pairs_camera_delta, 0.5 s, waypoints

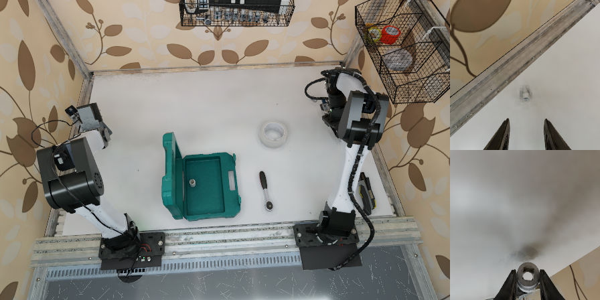R 440 -63 1051, 32 72 62, 92 -40 -1, 23. L -484 -55 991, -55 -7 83, 65 -66 37, 35. Camera 917, 0 -49 -87

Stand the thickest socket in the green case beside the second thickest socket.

R: position x=-177 y=+16 z=-87 rotation rx=+15.5 ry=-30.5 rz=-5.0 grip=-5 | L: position x=+0 y=+0 z=+0 rotation rx=+0.0 ry=+0.1 rz=+0.0 grip=+1
